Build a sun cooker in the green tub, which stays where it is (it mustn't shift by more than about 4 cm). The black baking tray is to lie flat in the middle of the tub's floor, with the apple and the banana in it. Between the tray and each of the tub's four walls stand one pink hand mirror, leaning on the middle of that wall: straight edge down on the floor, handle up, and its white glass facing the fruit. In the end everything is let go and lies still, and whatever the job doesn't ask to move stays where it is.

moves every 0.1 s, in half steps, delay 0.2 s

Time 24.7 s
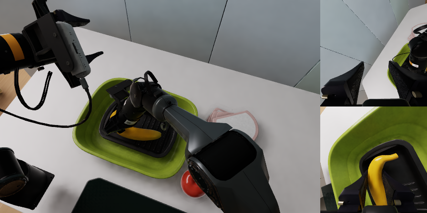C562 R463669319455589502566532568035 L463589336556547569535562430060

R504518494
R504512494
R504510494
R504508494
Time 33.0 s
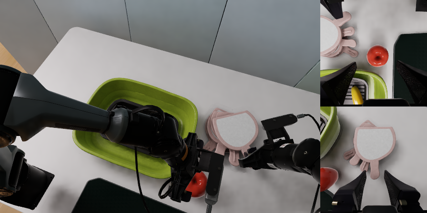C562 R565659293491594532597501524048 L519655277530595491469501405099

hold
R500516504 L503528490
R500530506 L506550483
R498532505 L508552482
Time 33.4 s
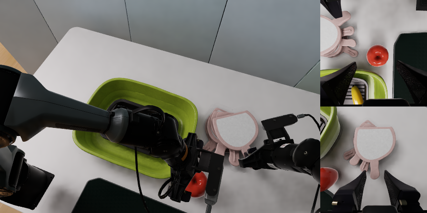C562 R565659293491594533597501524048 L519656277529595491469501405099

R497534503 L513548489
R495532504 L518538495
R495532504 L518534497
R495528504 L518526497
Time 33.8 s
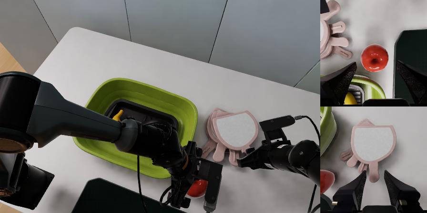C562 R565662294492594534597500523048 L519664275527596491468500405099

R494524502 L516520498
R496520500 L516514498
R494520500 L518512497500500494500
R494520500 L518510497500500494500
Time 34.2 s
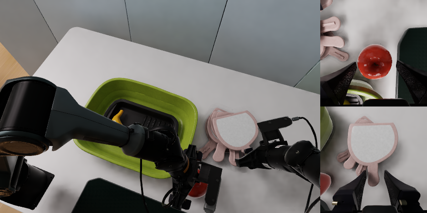C562 R566666295492594534597500522048 L520669274526596492468500405099

R493516498 L516506498
R493514498 L515506499
R493514498 L515506499
R493514498 L513504499
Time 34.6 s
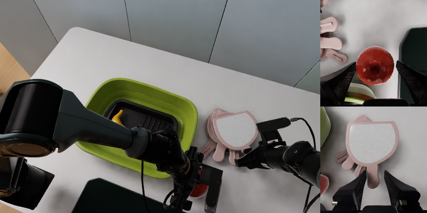C562 R566667296492594534598500522048 L521672274527596492467501405099

R493512498 L511502500
R492510497 L509500501
R492510497 L508498499
R492508497496496500460 L508498499497498497465
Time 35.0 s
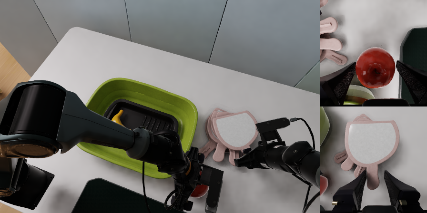C562 R566668296492594534598500522048 L522672274528596492467502406099

R494506496498498501460 L509498501497498497465
R497504499498500501467 L507498502499498496479
R497504499498500501467 L508496503500498496489
R499502498498500501467 L506498504501498497489
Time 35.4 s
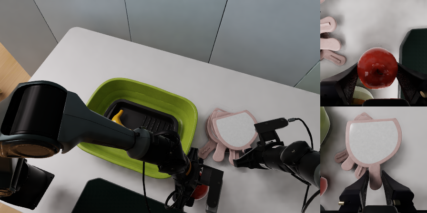C562 R565669296492594533597501523033 L522673274528596491468500405076

L501498504499500498489
hold
hold
hold
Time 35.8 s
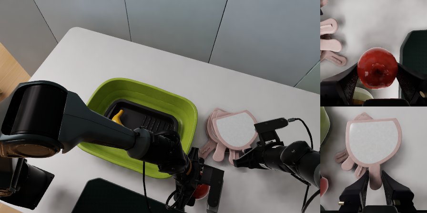C562 R565669296492594533597501523033 L523673274529595491468501405076

hold
hold
hold
L502486495
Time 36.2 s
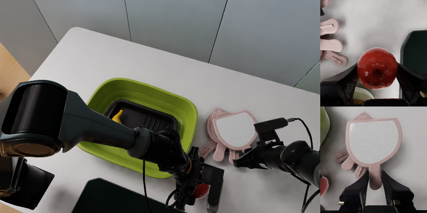C562 R565669296492594533597501523033 L523672274529595491468501405076

L506472493
L512448487
L517424483
L519400493497488493490
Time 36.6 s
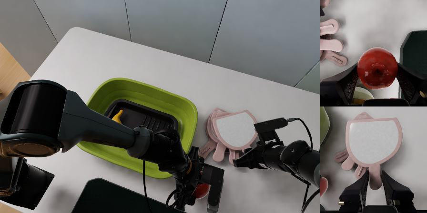C562 R565669296492594533597501523033 L523671274529595491469500405076

L515388507495476487490
L494394541495466487490
L472404566498462488490
L451436581499462496490
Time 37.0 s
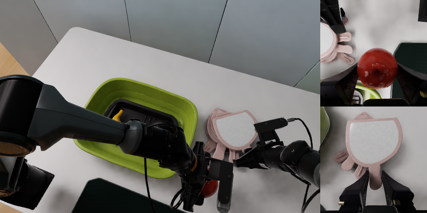C562 R565669296492594533597501523033 L526657274535593491476499403076

L441464582501464502490
L444482577501468504490
L443494571501472504490
L443504571500472506490
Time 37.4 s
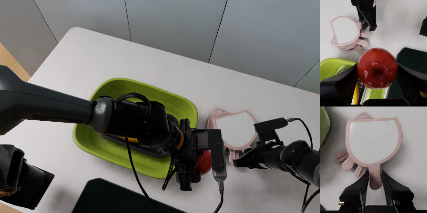C562 R565669296492594533597501523033 L520646286540591498497498400076

L443508571501470504490
L445510570501470504490
L445512570501470504490
L449512569501470504490
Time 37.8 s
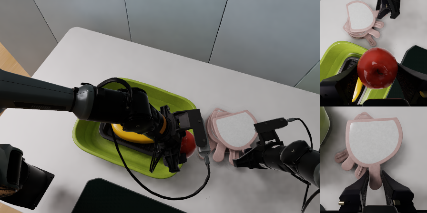C562 R565669296491594533597501523033 L510647297537593503514498401076

L448514567503470503490
L446516567503468503490
L450516564503470501490
L450516564501470502490
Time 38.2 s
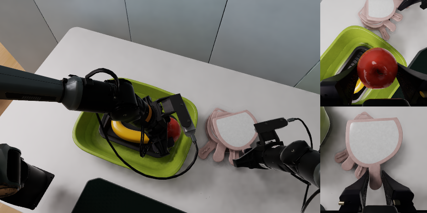C562 R565669296491594533597501523033 L501651307532594509531498405076

L451514562501470502490
L453514556501472502490
L468508540503482501490
L474504533503486501490
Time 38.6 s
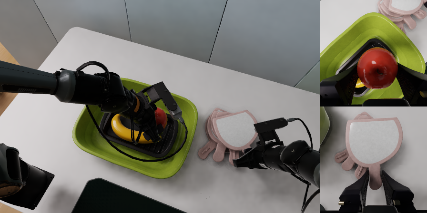C562 R565669296491594533597501523033 L492654317528595514547499412076

L475502531503486501490
L475504531502486499490
L478504526502488499490
L483502522502490499490
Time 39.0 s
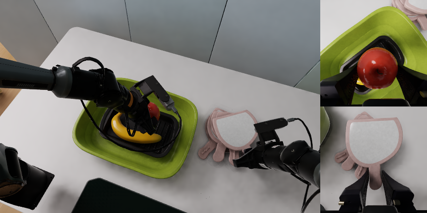C562 R565669296491594533597501523033 L487656322525595516555499417076

L486500518503492501490
L487498518504494500490
L487500518504494500490
L487500518502494499490
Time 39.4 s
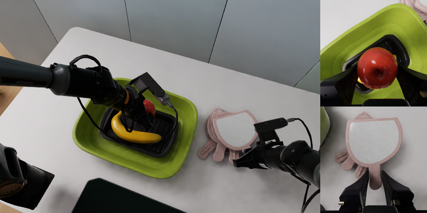C562 R565669296491594533597501523033 L484657325524596517560499420076

L490498514502494499490
L493498511
L498496505
L500496504
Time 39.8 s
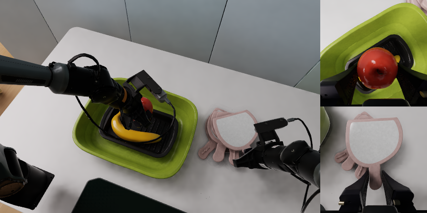C562 R565669296491594533597501523033 L482658327523596518563500422076

L500496504
L500496504
L500496504
L499496503
hold
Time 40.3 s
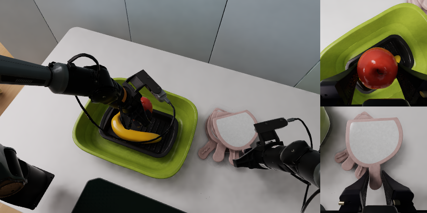C562 R565669296491594533597501523033 L482658327523595519563500422076

hold
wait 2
L499522498
L499538496
L497542497
